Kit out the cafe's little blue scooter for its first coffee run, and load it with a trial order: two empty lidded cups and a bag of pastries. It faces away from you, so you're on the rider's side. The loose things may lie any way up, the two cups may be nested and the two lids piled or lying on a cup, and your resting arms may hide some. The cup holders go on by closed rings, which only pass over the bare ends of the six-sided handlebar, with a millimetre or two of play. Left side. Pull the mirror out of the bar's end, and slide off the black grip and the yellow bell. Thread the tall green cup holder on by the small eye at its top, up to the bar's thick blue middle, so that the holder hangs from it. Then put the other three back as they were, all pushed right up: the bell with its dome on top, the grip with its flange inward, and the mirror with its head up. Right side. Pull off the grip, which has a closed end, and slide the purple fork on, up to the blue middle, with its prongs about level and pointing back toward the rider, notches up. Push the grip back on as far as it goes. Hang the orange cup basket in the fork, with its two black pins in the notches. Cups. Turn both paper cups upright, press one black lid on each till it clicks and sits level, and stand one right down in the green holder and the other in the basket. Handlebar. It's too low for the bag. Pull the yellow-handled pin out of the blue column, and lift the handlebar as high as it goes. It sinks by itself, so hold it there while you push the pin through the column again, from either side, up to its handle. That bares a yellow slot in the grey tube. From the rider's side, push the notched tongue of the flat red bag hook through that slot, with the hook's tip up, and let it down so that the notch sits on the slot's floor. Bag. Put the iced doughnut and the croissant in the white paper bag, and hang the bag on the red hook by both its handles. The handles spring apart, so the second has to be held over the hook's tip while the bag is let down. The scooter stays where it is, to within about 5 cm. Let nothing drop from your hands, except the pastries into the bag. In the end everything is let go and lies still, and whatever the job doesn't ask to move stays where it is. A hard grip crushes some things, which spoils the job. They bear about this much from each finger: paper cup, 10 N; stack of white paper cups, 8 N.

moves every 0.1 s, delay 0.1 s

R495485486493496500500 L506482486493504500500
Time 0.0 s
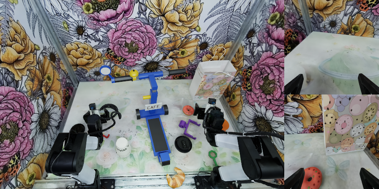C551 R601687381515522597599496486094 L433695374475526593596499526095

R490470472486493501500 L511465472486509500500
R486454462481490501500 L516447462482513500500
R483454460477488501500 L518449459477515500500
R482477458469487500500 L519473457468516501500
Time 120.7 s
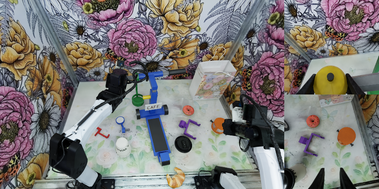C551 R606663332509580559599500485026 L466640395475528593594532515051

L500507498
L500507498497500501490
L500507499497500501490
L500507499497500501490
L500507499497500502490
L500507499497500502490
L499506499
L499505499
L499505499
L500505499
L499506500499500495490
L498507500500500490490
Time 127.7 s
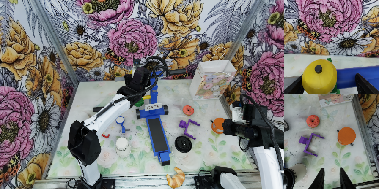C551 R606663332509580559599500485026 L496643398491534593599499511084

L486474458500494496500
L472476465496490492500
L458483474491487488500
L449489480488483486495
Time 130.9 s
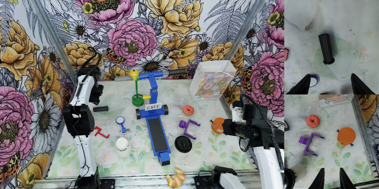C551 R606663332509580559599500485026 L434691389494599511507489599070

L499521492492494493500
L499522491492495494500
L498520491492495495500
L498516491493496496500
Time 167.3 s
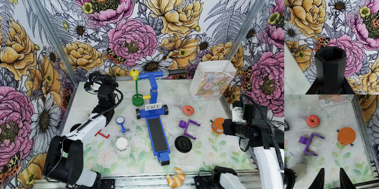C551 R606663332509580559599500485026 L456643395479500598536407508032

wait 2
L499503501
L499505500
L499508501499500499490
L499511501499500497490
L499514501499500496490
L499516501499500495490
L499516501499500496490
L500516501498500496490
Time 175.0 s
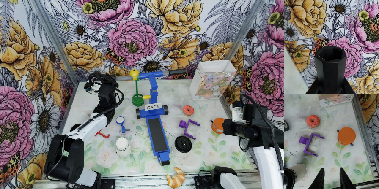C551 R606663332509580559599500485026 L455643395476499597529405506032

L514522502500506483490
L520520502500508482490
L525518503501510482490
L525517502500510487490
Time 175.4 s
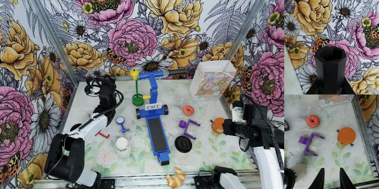C551 R606663332509580559599500485026 L455645396474500597513401503032

L529514502500511489490
L532512502500512491490
L535511502501513492490
L536510502500514494490
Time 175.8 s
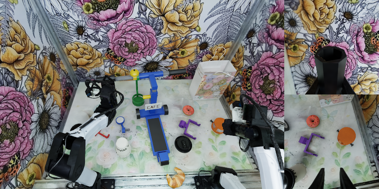C551 R606663332509580559599500485026 L455646396472500596504400501032

L539508502500514496490
L542507503500515498490
L544506503500516499490
L544506503500517499490
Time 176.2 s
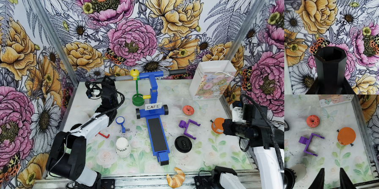C551 R606663332509580559599500485026 L455646396469500595501400500032

L544506504499518500490
L544506504499518500490
L544506504499518500490
L544506504499519500490
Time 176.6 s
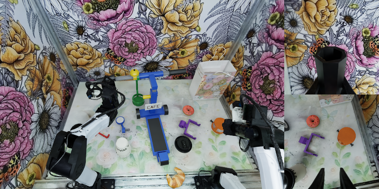C551 R606663332509580559599500485026 L455646396468500595500400500032

L544506504499519500490
L544506504499519500490
L544506504499519500490
L534505502499518502490
L524505501498516503490
L515504499498515505490
L508504497498514506490
L507505497498513506490
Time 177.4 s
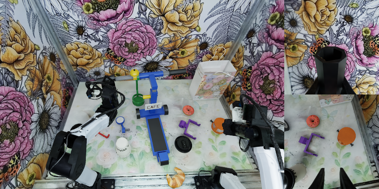C551 R606663332509580559599500485026 L455646396471500596502400500032

L501503495497509508490
L495502494497506509490
L492501494497504510490
L490497494497503515490
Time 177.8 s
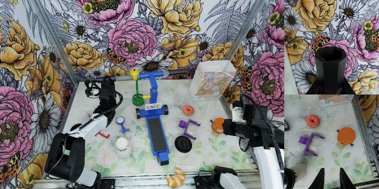C551 R606663332509580559599500485026 L456647396479501598508400503032

L486490494497500519490
L485488493496498524490
L484486493496497527490
L484488493497497521490
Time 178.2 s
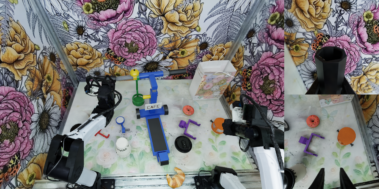C551 R606663332509580559599500485026 L456645396482500598526403505032

L484491494498497514490
L484494494499496508490
L484496495499496505490
L483497495499495503490
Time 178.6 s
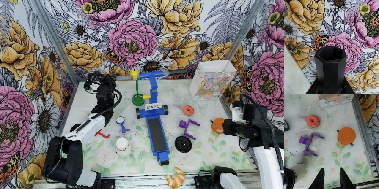C551 R606663332509580559599500485026 L456643395483500599535406506032

L483497495499495503490
L486498495499496502490
L487499497500496501490
L489499498501496500490
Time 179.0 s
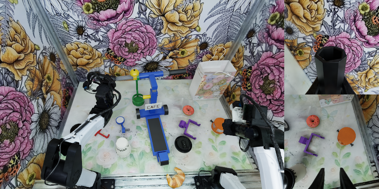C551 R606663332509580559599500485026 L455643394483501598538408508032

L491499498501496499490
L494498498502497499490
L496498498502498499490
L496498499
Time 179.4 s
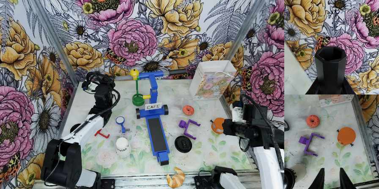C551 R606663332509580559599500485026 L454644394481502598538408509032

L497496499
L498495500
L500496500
L500498500
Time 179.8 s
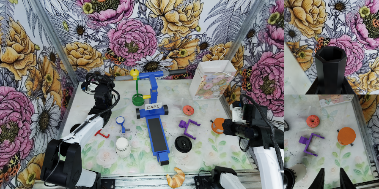C551 R606663332509580559599500485026 L453643394480500598538408508032

hold
hold
L501501500493497498490
L500502500486495497490
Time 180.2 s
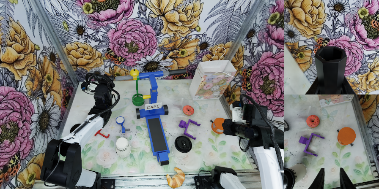C551 R606663332509580559599500485026 L453643394479501598537407508032

L501501500480492496490
L501500500477491496490
L503507498481494497490
L502518498484496499490
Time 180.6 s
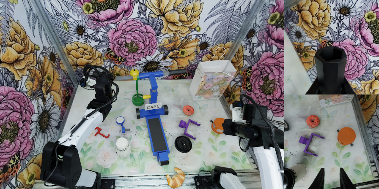C551 R606663332509580559599500485026 L452636394472513595530407522032

L502528499486498501490
L503523500490499501490
L505515502493500501490
L505511502495500501490
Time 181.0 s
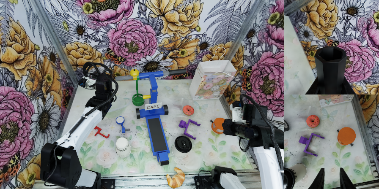C551 R606663332509580559599500485026 L451641393470521593530409530032

L505508503496501501490
L503503502
L501498501
L501496501
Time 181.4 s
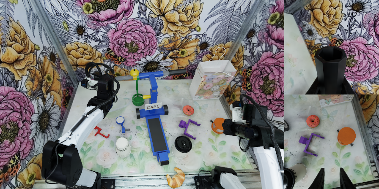C551 R606663332509580559599500485026 L452644393470525592531411534032

L501497501
hold
hold
hold
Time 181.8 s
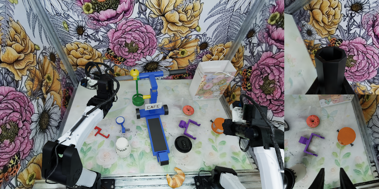C551 R606663332509580559599500485026 L452643394471525592530411533032

hold
L504500501
L507500501500501499490
L509499501
L506499500500500498490
L505499500
L504500500
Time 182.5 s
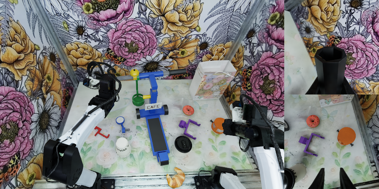C551 R606663332509580559599500485026 L455643394473525593530410533032

L503501500
hold
L499502499
hold
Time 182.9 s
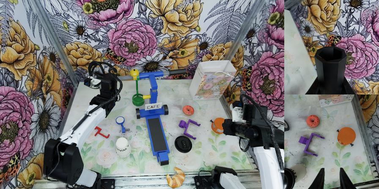C551 R606663332509580559599500485026 L456643394472525593529410533032

hold
hold
L499504500
L499506500
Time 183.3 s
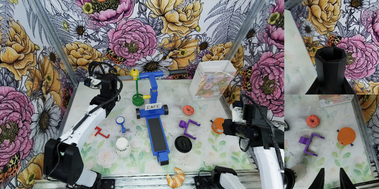C551 R606663332509580559599500485026 L456643394472525593529410533032

L499509500499500499490
L499512500499500498490
L499515500499501497490
L499517500499501496490
L500516500498501497490
L501515499497501498490
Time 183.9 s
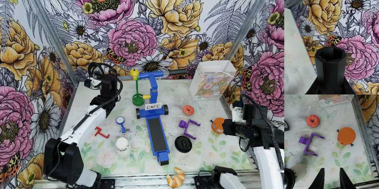C551 R606663332509580559599500485026 L456644394472524593526409532032

L501514499497502499490
L500514499497502500490
L500514499497502500490
L500514499497502500490
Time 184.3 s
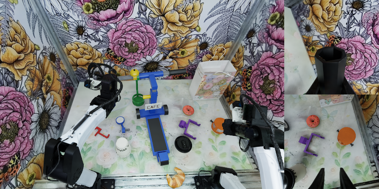C551 R606663332509580559599500485026 L456644394472524593524408531032

L501513499497502501490
L502512499496502501490
L502511498496502502490
L501511498495502502490
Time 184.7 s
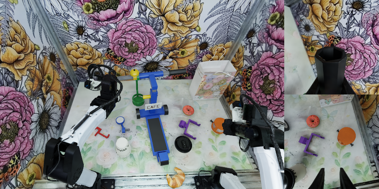C551 R606663332509580559599500485026 L456645395472523593523408530032

L501510498496501502490
L500510498495501502490
L500509498496500502490
L500507498497500502490
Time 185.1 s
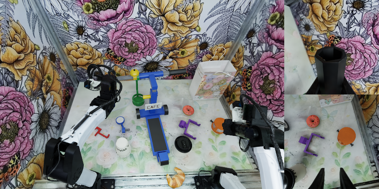C551 R606663332509580559599500485026 L456645395473524593523408530032

L500507498497500502490
L500509499497500496490
L500511500498500490490
L505512501499502486490
L509512501500503483490
L515510501501505482490
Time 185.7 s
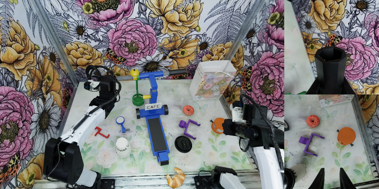C551 R606663332509580559599500485026 L456647395475526593514405529032

L519508501502506481490
L519505501501506485490
L522503501501507488490
L525501501501508490490
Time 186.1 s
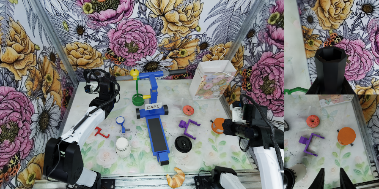C551 R606663332509580559599500485026 L456648395477527594501404527032

L527499502502509490490
L527499502502509492490
L530498502501510493490
L533498503501510495490
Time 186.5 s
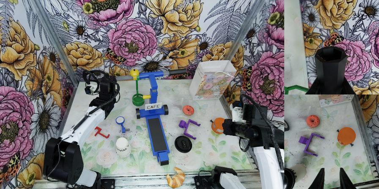C551 R606663332509580559599500485026 L456649395478527594495404527032

L535497503501510496490
L534496503501511496490
L534496503501511497490
L533496503502511497490
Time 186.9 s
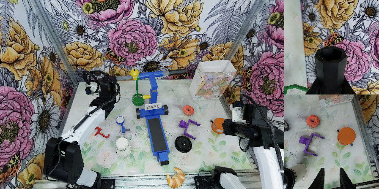C551 R606663332509580559599500485026 L457649395478527594494404527032

L533495503502511497490
L533496503501511497490
L533496503501511498490
L532496503501511498490
L532496503501511498490
L531497503501512497490
L529498504501512496490
L541499506501512496490
L551498507501512496490
L551498507501512496490
L549497506501511497490
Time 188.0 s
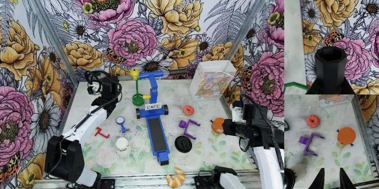C551 R606663332509580559599500485026 L462649397480527594493404526032

L546497505500510497490
L550498505500510497490
L553499506501511496490
L553499506502513495490
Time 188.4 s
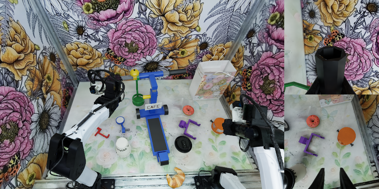C551 R606663332509580559599500485026 L461649397475528593494404527032

L556498506502515494490
L559499506502516494490
L562499507502517494490
L565499507502518493490
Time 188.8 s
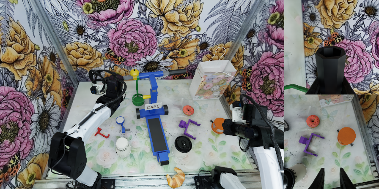C551 R606663332509580559599500485026 L461649397471528592494404527032

L568498507502520493490
L568499508502521493490
L568498507502522492490
L569498507502522492490
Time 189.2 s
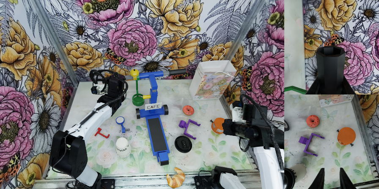C551 R606663332509580559599500485026 L461649397469528591494404527032

L569498507502523492490
L569498507503523492490
L569499507503523492490
L569498507503523492490
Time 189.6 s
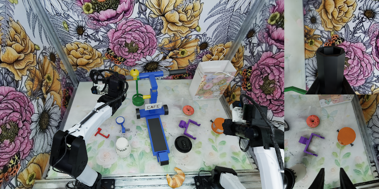C551 R606663332509580559599500485026 L461649397468528590494404528032

L568498507503523492490
L569498507503523492490
L557498506503522493490
L546498504503520494490
L536498503503519494490
L525498501503518495490
L513498499503514497490
L501497496502509498490
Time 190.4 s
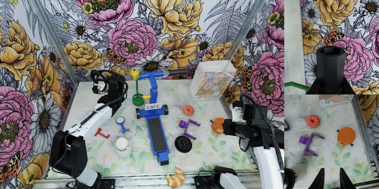C551 R606663332509580559599500485026 L464649398477526594494403525032

L495497495501505499490
L495497495500503499490
L491497494
L489497494500499500490
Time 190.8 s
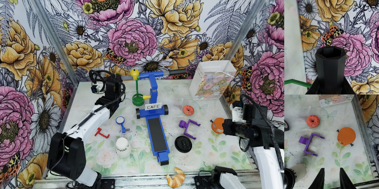C551 R606663332509580559599500485026 L464649398483525595495403525032

L487497493
L484497493500497501490
L482497492500495501490
L479498492500494501490
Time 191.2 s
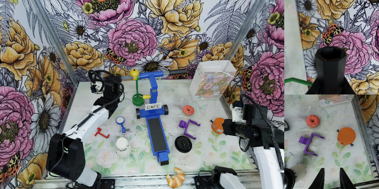C551 R606663332509580559599500485026 L464649398486525596495403524032

L476497492500493502490
L477498492499493502490
L477498492499492502490
L477498492499491502490
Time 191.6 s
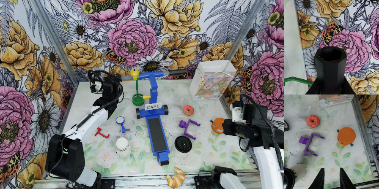C551 R606663332509580559599500485026 L464649398488524596495403524032

L477498492499491502490
L476497492499491502490
L477498492499491502490
L477498492499491502490
L477498492499490502490
L483497493499493502490
L490497494498495501490
L496497496498497501490
L502497497498499501490
L508497498498501500490
L512497500499503500490
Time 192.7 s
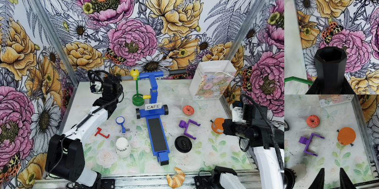C551 R606663332509580559599500485026 L464649397488524596495403524032

L519496501499504499490
L525496503499506499490
L536496504499506499490
L544497505500507498490
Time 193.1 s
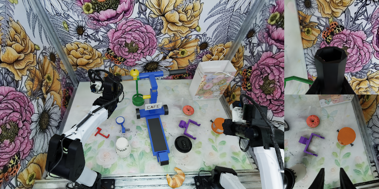C551 R606663332509580559599500485026 L466649398489526596496404526032

L540498504500506499490
L538498504501506498490
L538498504501506498490
L539498505501506498490
